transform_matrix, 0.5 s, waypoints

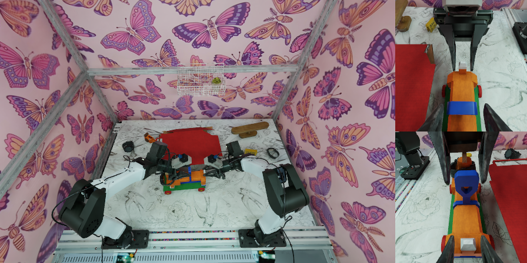R 272 -60 123, -7 91 -41, 100 7 -2, 32. L 265 25 155, 7 -85 -53, -100 -8 0, 49. Camera -107 -27 906, 63 0 -77, -1 -100 -1
right matrix: -0.011 0.997 -0.073 0.272 0.412 0.071 0.908 -0.060 0.911 -0.020 -0.412 0.123; gripper: 0.032
left matrix: 0.042 -0.997 0.065 0.265 -0.526 -0.077 -0.847 0.025 0.849 0.001 -0.528 0.155; gripper: 0.049

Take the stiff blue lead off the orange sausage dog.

right gripper: 0.022
left matrix: 0.043 -0.997 0.064 0.265 -0.527 -0.077 -0.846 0.025 0.849 0.003 -0.529 0.154; gripper: 0.039
